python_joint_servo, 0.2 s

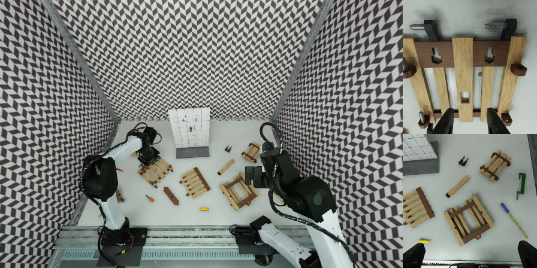R joints 27 51 87 -89 16 22, 163 -270 327, 64 2 -77, 1 -100 -2, 92. L joints -13 108 81 -60 -2 -64, 350 227 67, 3 2 -100, 77 -64 1, 32. Camera -113 -59 887, 63 1 -77, 0 -100 -1
right.servo_j([0.470, 0.897, 1.526, -1.551, 0.273, 0.381])
right.gripper.move(0.092)
left.servo_j([-0.227, 1.892, 1.421, -1.050, -0.040, -1.109])
left.gripper.move(0.032)

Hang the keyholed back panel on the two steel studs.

left.servo_j([-0.219, 1.900, 1.405, -1.059, -0.015, -1.111])
